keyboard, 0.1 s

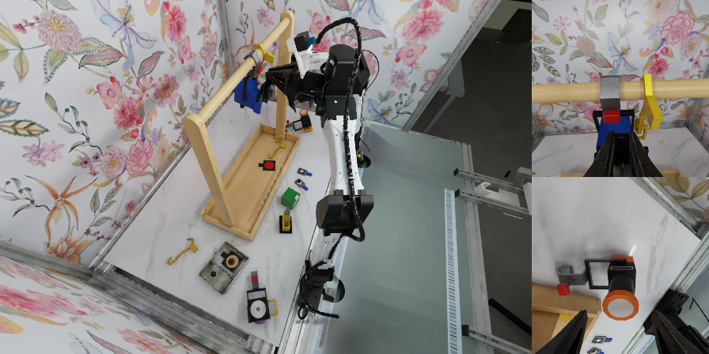R 173 733 905, 26 97 6, 96 -26 9, 69. L 14 358 585, -91 -1 42, 42 3 91, 17. Camera 883, -1 83 56, 100 1 0

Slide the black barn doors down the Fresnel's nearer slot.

R> x1 L> r1 s1 x7
